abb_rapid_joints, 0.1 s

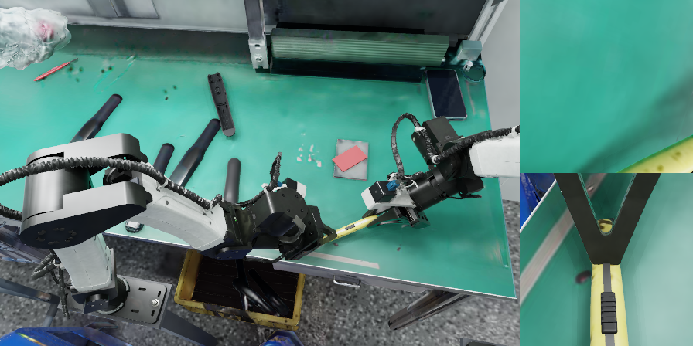R joints 28 111 58 -34 -52 -87, 220 -100 43, -34 71 -62, 90 44 2, 15. L joints -64 108 38 32 1 -90, 185 -28 30, 33 -72 -61, 26 -55 79, 0. Camera -83 -2 717, 48 17 -86, 19 -98 -9
T_ROB_R: MoveAbsJ [27.8,110.8,57.9,-34.2,-51.7,-87.2], vmax, fine, tool0;
T_ROB_R: g_MoveTo 14.6;
T_ROB_L: MoveAbsJ [-64.3,107.5,38.3,31.7,1.2,-89.5], vmax, fine, tool0;
T_ROB_L: g_MoveTo 0.0;

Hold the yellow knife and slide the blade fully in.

T_ROB_R: MoveAbsJ [28.1,112.9,56.7,-31.6,-44.3,-85.7], vmax, fine, tool0;
T_ROB_R: g_MoveTo 11.7;
T_ROB_L: MoveAbsJ [-63.9,106.9,38.7,32.5,1.0,-89.5], vmax, fine, tool0;
